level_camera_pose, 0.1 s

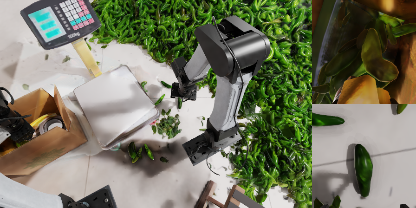R 123 744 344, 3 99 15, 99 -1 -15, 67. L -518 653 143, -26 96 -11, -76 -13 64, 47. Camera 830, -1 93 38, 100 1 0
R531686336503599515599499485067 L371663286474596489424487564047

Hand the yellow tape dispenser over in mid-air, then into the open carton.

L369668285472595489425485565038
